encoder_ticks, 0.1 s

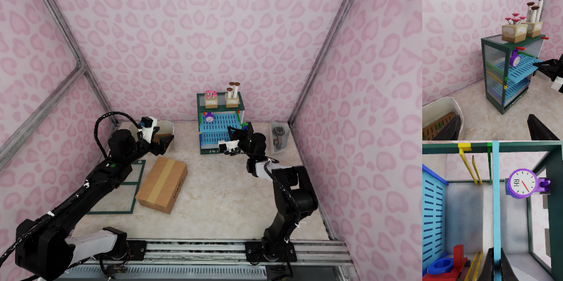R joints 10 98 49 49 -25 -89, 474 -149 228, 82 57 0, 1 -1 100, 6. L joints -18 67 52 5 17 4, 370 133 309, 81 -56 -18, -57 -82 -1, 77. Camera -145 -62 880, 64 0 -77, 1 -100 0
2160,3168,2610,2611,1768,1032,6,1846,2812,2640,2108,2242,2088,77

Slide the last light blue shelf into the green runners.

2153,3189,2634,2606,1761,1026,0,1846,2812,2640,2108,2242,2088,78
